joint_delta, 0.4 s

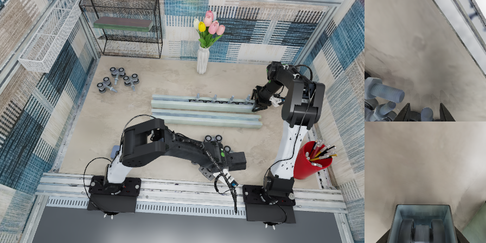R joints -5 129 100 -62 -15 85, 427 -294 27, -1 26 -97, -100 0 1, 55. L joints -82 116 78 -45 -17 50, 101 -80 28, 28 -7 -96, -72 65 -26, 31. Camera -191 41 877, 51 1 -86, 6 -100 2

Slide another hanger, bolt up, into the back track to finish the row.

R502501488512505505490 L500507499501500499499
